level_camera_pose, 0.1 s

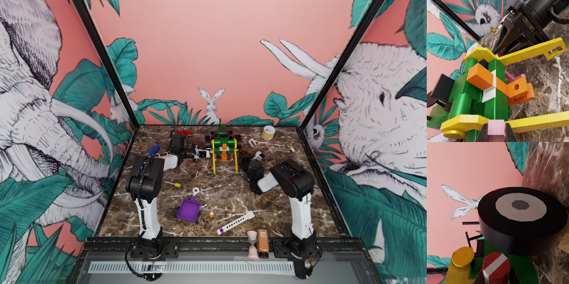R 164 789 583, -27 8 96, 0 100 -8, 18. L -8 756 551, 93 26 27, 4 66 -75, 13. Camera 880, 1 77 63, 100 -2 0
R541697396473508596500600492018 L498689388593526527504566425013

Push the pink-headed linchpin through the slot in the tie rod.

R542697396474508596500600492000 L498691389592526528504565424000
